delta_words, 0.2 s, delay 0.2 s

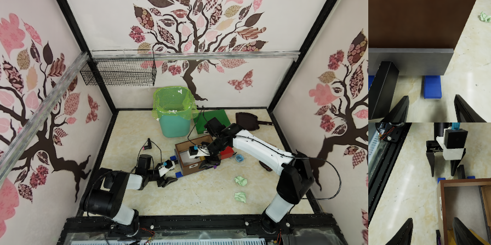R 61 716 361, -58 79 -18, -29 1 96, 54. L -69 856 362, 82 51 27, 31 0 -95, 61. Camera 889, -1 76 64, 100 1 0

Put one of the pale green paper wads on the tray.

R right 54 down 21 near 26 tipaway 2 cw 2 tipright 11 open 26 L left 10 up 12 near 42 tipnear 10 ccw 1 tipleft 1 open 21
